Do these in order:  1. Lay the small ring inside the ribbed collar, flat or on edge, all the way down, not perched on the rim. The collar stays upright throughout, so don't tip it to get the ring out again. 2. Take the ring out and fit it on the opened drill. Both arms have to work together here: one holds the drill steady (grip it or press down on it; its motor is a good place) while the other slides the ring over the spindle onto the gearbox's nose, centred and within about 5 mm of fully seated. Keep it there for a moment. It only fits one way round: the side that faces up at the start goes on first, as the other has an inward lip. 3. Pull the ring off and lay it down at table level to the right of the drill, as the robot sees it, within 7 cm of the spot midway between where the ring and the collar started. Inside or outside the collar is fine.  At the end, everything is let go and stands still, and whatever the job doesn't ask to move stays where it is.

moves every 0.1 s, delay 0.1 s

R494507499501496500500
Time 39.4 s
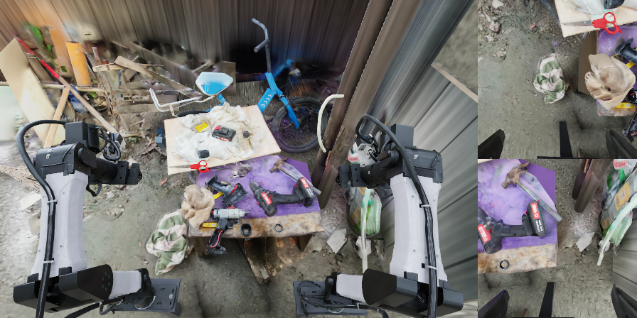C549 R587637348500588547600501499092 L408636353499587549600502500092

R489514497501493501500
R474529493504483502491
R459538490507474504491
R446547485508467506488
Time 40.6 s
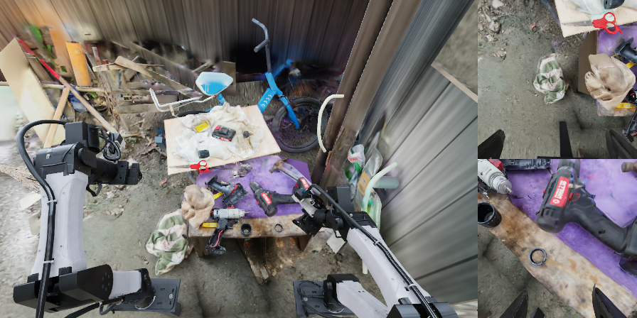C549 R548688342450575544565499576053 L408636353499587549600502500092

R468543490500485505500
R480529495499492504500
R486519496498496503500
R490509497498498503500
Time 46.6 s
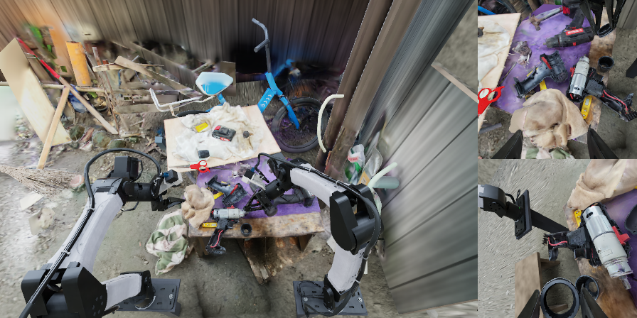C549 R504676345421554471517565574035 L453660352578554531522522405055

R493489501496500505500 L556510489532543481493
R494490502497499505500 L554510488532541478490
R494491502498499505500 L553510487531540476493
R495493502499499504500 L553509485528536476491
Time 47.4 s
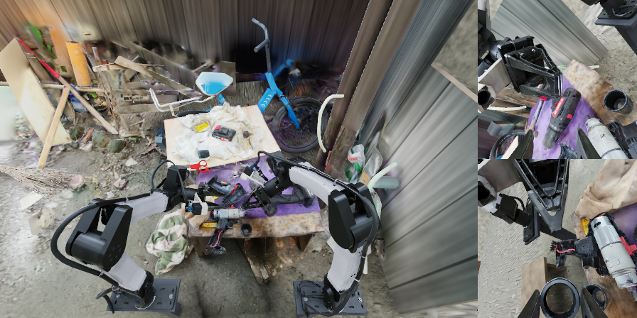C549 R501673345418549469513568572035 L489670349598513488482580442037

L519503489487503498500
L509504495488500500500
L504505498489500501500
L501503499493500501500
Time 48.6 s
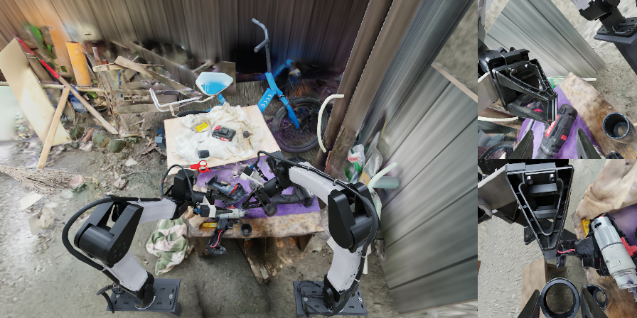C549 R501673345418548469513568572035 L494671346598511484482573434037

L503499500
L506499500
L513500500
L518501502
L519504502
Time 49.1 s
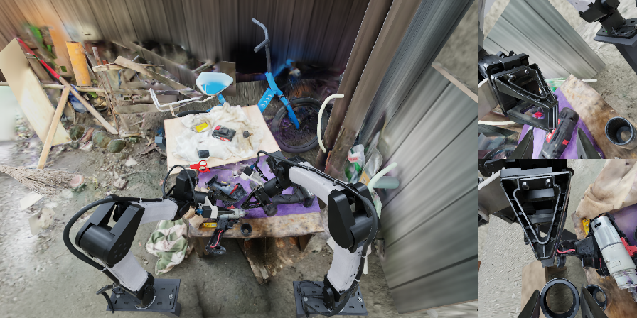C549 R501673345418548469513568572035 L498671345598510483481574435037

L517503503
L513501504
L510499505
L506499506
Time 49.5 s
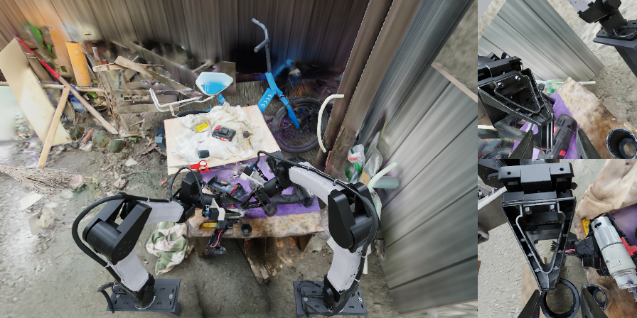C549 R501673345418548469513568572035 L502672343598511483480572434037

L504498507
L502497507
L502496506
L502496506
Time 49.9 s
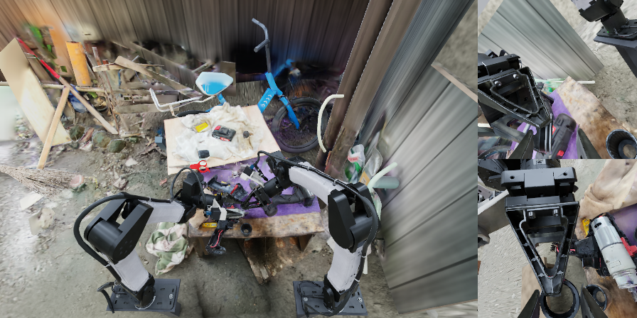C549 R501673345418549469513568572035 L502673344598511483480571433037

L502496506
L502496505502500499495
L501497504502500499495
L501498502501500499493
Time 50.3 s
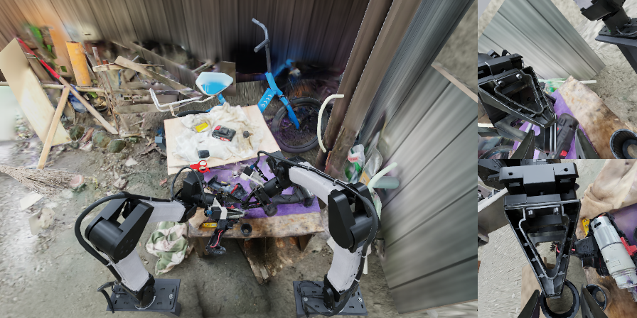C549 R501673345418549469513568572035 L503672345598511484481572434033

L500499501500500499493
L500500500500500500493
L499500500499500500493
L499500500500500500493
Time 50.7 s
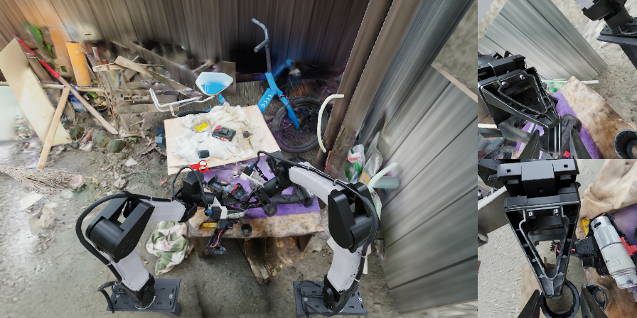C549 R501673345418549469513568572035 L503671345598510484482573434023

L500500500500500500493
L500500499500500500493
L500500499500500500493
L499500500500500500494
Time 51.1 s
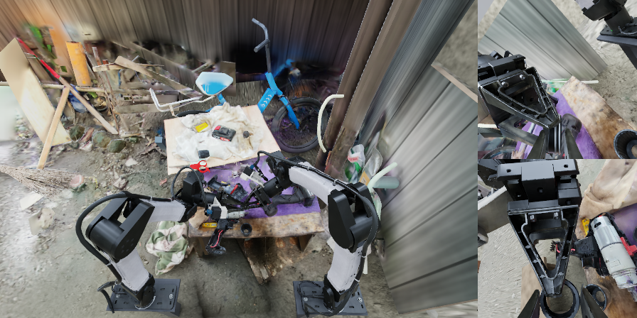C549 R501673346418549469513568572035 L503671345598510484482573434012

L499500500500500500495
L500500499500500500495
L500500499500500500495
L500501499500500500495
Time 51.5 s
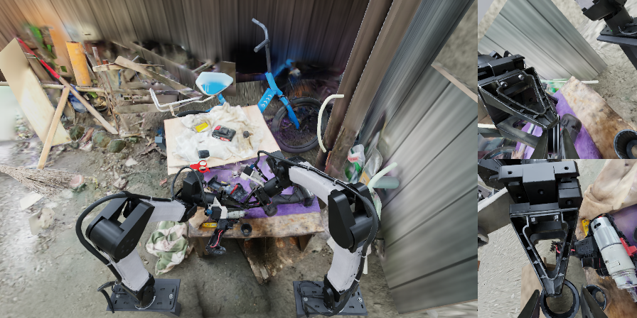C549 R501673346418549469513568572035 L503671345598510484482573434011

L500500500500500500506
hold
hold
hold
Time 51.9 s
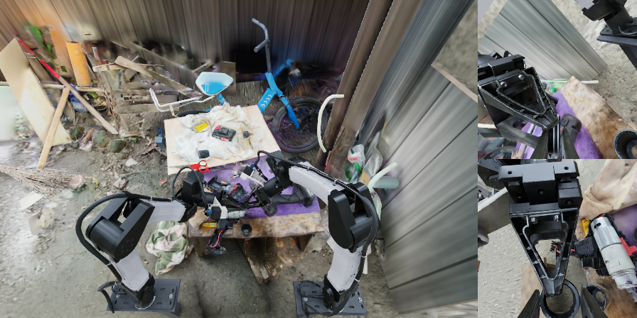C549 R501673346418549469513568572035 L503671345598510484482573434011

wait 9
R500501499500500500520
R500501499500500500520
R501501498499500500511
R501501498
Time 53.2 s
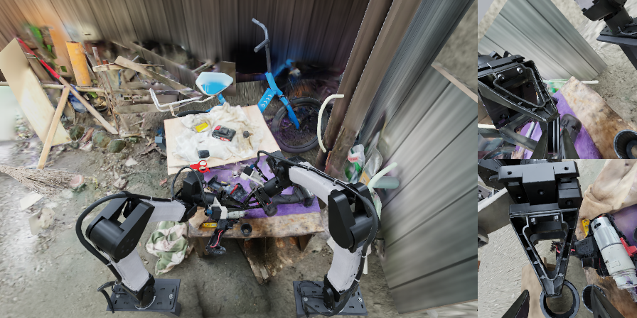C549 R501673345418549469513568572054 L503671345598510484481573434011

hold
hold
R506497502
R511493504
R524485516501505500500
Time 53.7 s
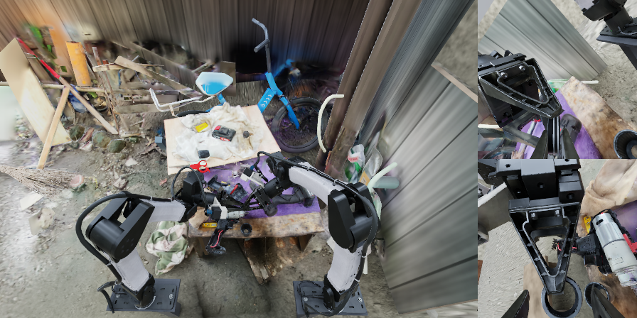C549 R504673343420549466514571569054 L503671345598510484481573434011

R534476529503509501500
R536475544502524501500
R531480550501535501500
R530481544491544504505 L500501499495498503500
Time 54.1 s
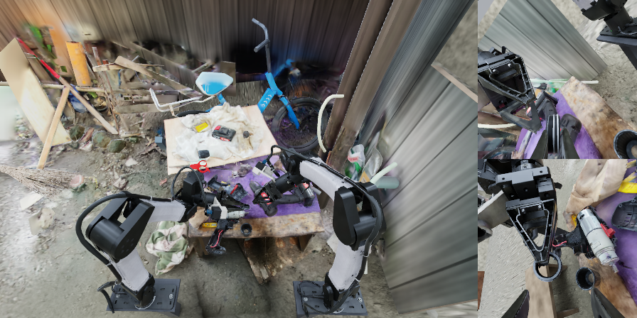C549 R514670357413548490529568568055 L503672345598511484481572433011

R531479537481548508505 L501502499491496505500
R532482536473548516505 L502502499482490511500
R532486536469546523500 L504499497475486515500
R533489536466541531500 L506494498473481519500
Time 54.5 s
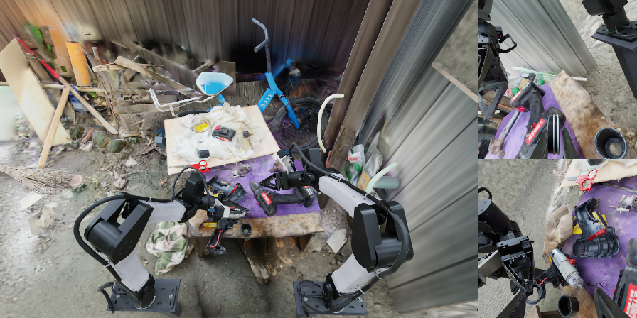C549 R522666370409534525542575550061 L503678343597522487477552418011

R533490536465537537500 L507492502472478521500
R533491536464530542500 L507493506474475523500
R533497539463524545500 L506495508474472525500
R528508533464516539505 L505496508477470527500
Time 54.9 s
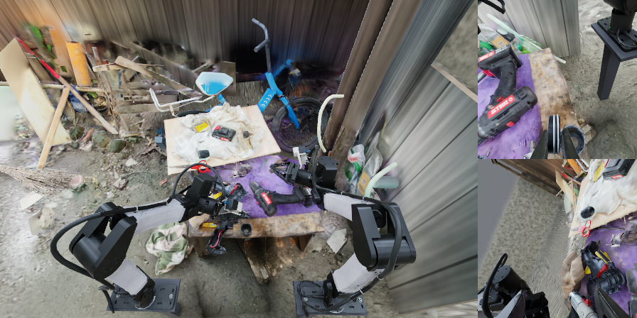C549 R530658382413501549519593532061 L504681339587548494486512402011

R524509527468510532505 L505496508479468529500
R516502517478507521500 L505496509484466530500
R512498512486506513500 L505498510487465532500
R510494509494505507500 L503508511491463534500
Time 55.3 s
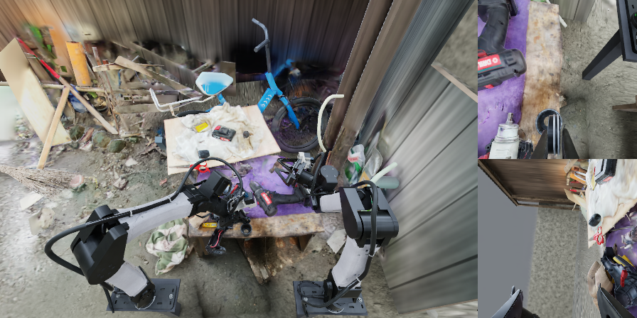C549 R533661387416493554496600507066 L505681336564577501515489402011

R509495508498505504500 L502515511494462536500
R509496507499504502500 L500523512500467531500
R509496507500504502500 L501527514505472524500
R507496506501504501500 L497524513506481514500
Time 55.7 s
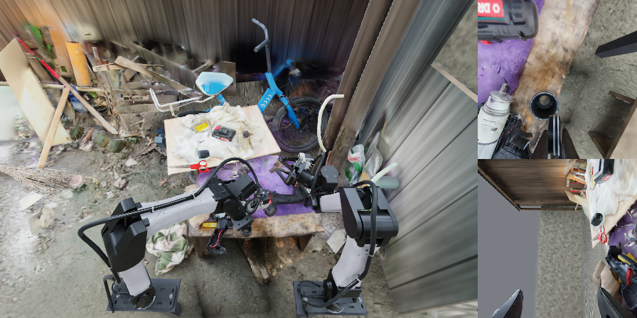C549 R535661387417493556494600504066 L506689336530595510546495411011

R504496505 L496518511505488507500
R502497503 L497507508504494502500
R501497502 L497505504502497502500
R501497501 L496506501501498502500
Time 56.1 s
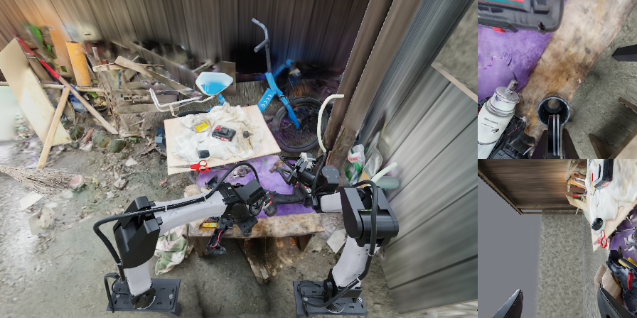C549 R536661388419492558493600504066 L506691338525596516554500416011

R500498501 L497506500
R500498500 L497506499
R500498500 L497506499
R500498500 L497505499
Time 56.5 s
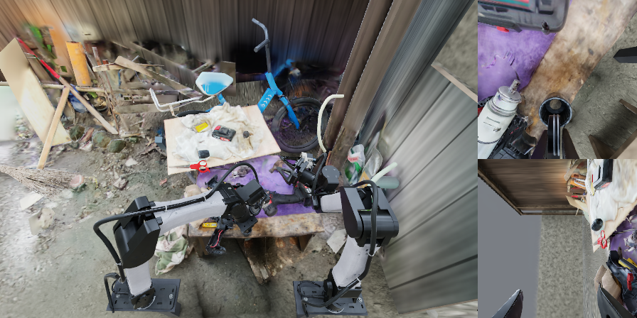C549 R536661388419492558493600504066 L505692339524596517556500417011

R500498500 L498504499
R499498500 L499503499
R499498500 L500502499
R499498500
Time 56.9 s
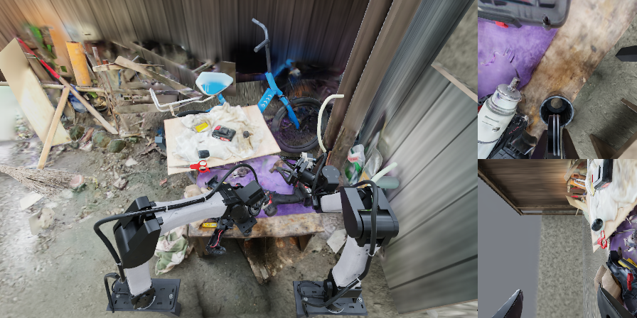C549 R536661389419492558493600504066 L505693338523596517555501417011

R499498500
R499498500
R499498500 L500502500
L501502501
L502505501499501501500
L503507502
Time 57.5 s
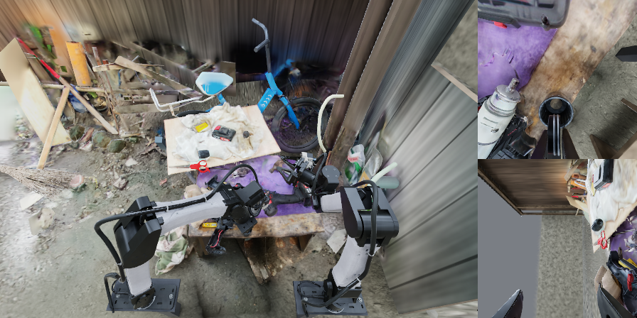C549 R536660389419492558493600505066 L505694338523596516555501417011

L504505502
L505501503500500500500
L505497502
L505495503
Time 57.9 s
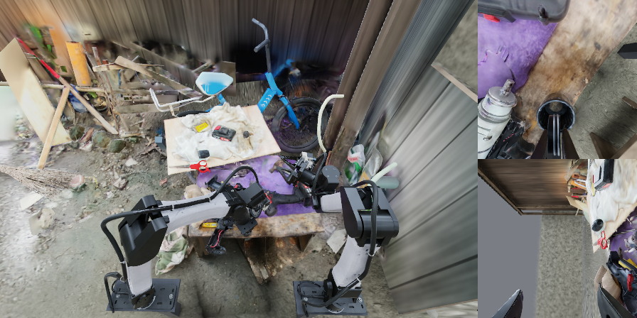C549 R536660389419492558493600505066 L505697338520597515555501417011

L505495503
L505496504
L505500503500500500500
L504505503
L505509503499500501500
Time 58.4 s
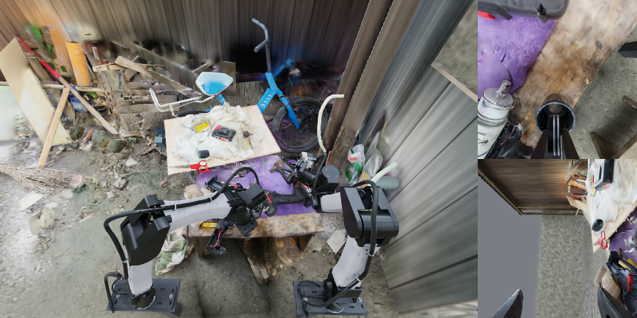C549 R536660389419492558493600505066 L505699338519597514555501417011

L505509504499500501500
L505510503499500501500
L506508504499500501500
L506503504
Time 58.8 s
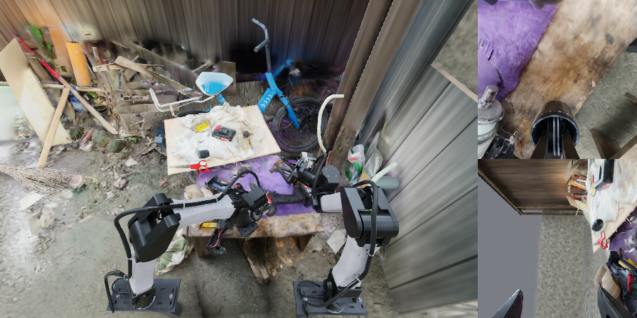C549 R536660389419492558493600505066 L504705338515598511555501417011

L506500504
L507495505
L507495504
L506495504
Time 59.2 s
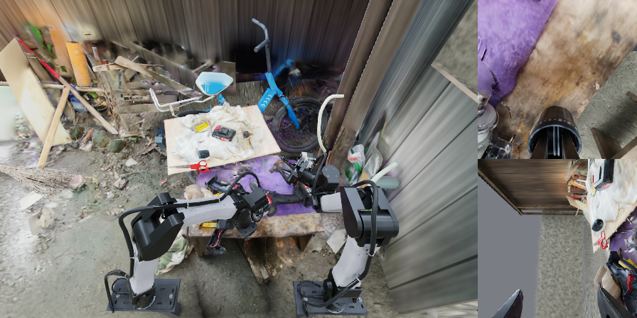C549 R536660389419492558493600505066 L504706338514598511555501417011

L506495504
L505495503501500499514
L504495503500500499506
L505495503
L504495503
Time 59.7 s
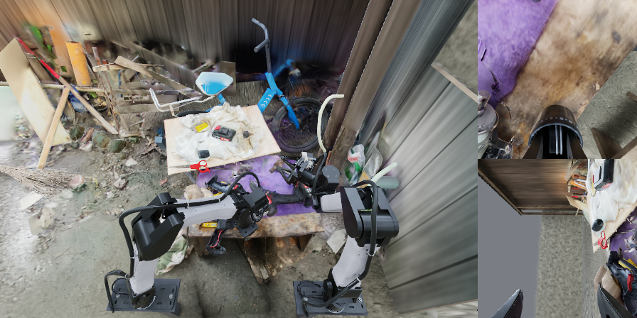C549 R536660389419492558493600505066 L504706338514598511555501417018

L505494503
L505493503
L503494502
L501497501
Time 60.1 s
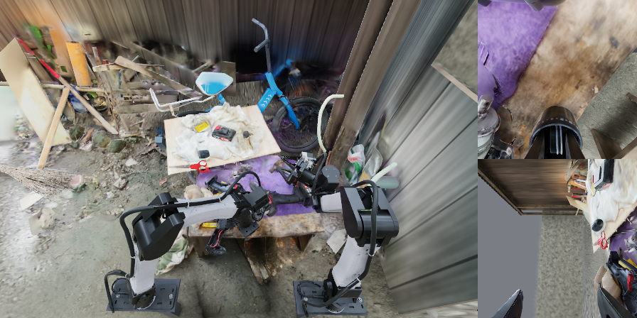C549 R536660389419492558493600505066 L505705339515598512555501417018

hold
hold
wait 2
L500499500500500500495
L500499500500500500495
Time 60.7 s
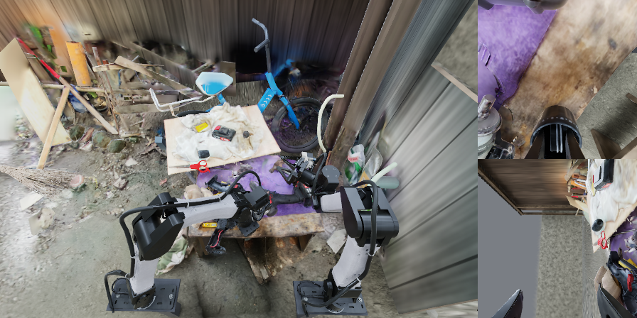C549 R536660389419492558493600505066 L505705339515598512555501417015

L500500500501500500494
L500500500501500500495
L500500500500500500495
L500500500500500500495
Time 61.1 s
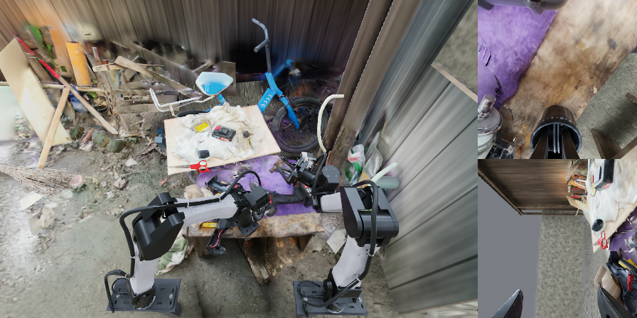C549 R536660389419492558494600505066 L505705339515598512555501417011

L500500500500500500495
L500497500501500499506
L500493500
L500483500502500496500
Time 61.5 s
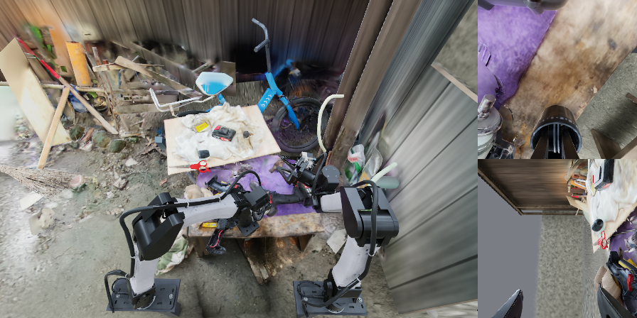C549 R536660389419492558494600505066 L505705339515598512555501417011

L501474500503500494500
R495500493500497500500 L501464500505500493500
R489500486500494500500 L500458500506500492500
R474501468500486501500 L495454504508500486500
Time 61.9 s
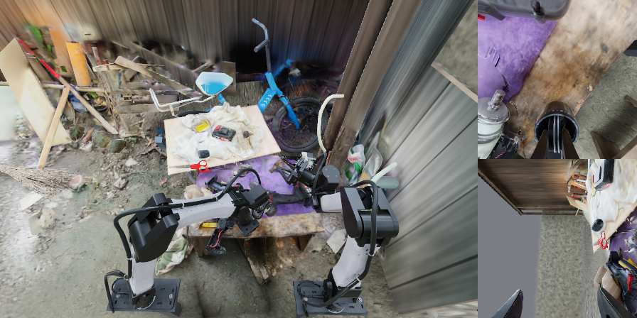C549 R536660389419492558494600505066 L506698339520597515555501417011

R460503451499479501500 L492452507511499481500
R448508435496473500500 L482449512516498473500
R447511429495471500500 L472450519519498468500
R446510430495471499500 L465453520522499467500
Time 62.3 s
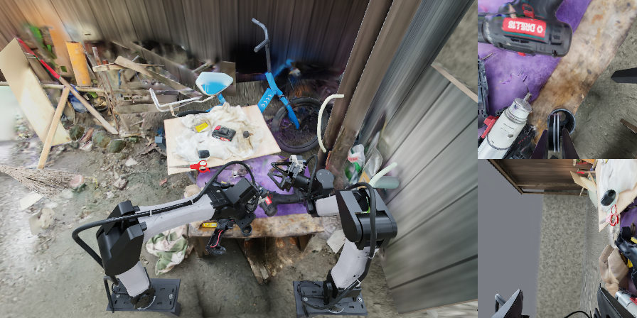C549 R521659373408489537491599508066 L505681346547581534559499419011

R446510433494472499500 L465456518525501469500
R452508453495481499500 L468462513526502473500
R458506472495489499500 L469466512527503477500
R471505488496496499500 L476478506521503485500
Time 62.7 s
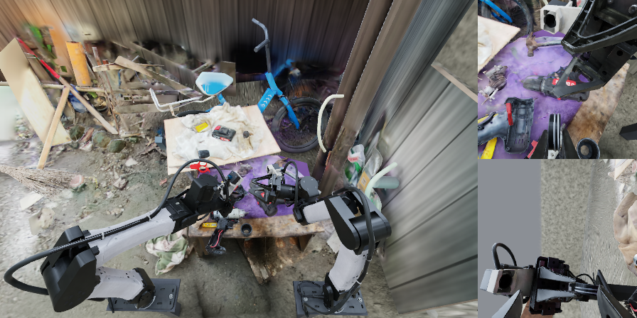C549 R503660357401491512491600503066 L497662356571540557562502421011

R479502499 L482489502515503492500
R489500504 L491499496508504497500
R494503504 L494503495503503500500
R497505503498502499500 L495503494
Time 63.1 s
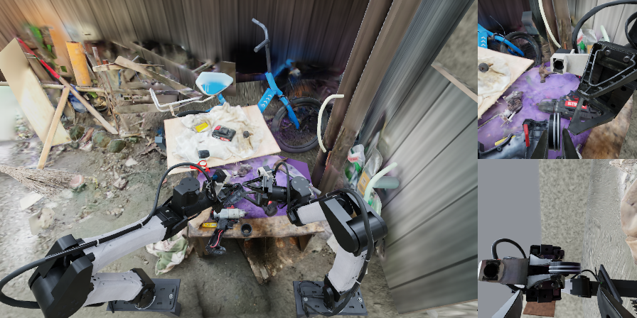C549 R499659356401490511491600503066 L494659358575528560561506421011

R497505503 L495502495
R497504502 L495502496
R497503502 L495502496
R498503501 L496501497
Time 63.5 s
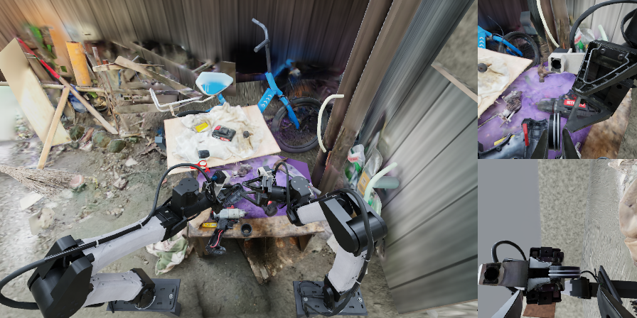C549 R498660356401491512491600502066 L493659358575528560561506421011

R499503501 L498501498
R499503501
R499503501
R500502500
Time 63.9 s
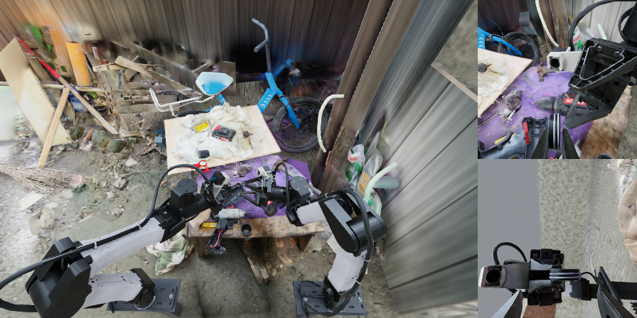C549 R498660356401491512491600502066 L493659357576528559560507420011

R500502500
R500502500
R500502500
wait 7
R497501499
R495501499
R489501499
R485500500
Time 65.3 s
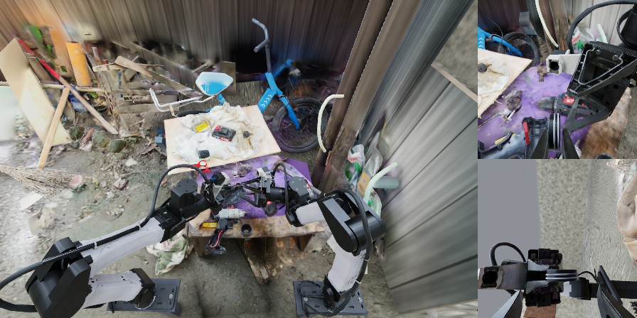C549 R496661356401492511492600500066 L493659357576528559560507420011

R484499501
R485498503
R489498504
R492498504
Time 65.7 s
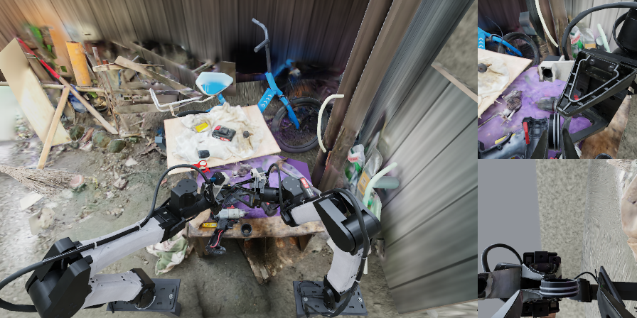C549 R491661355401492511492600500066 L493659357576528559560507420011

R496498503
R498499503
R499499502
R499499502
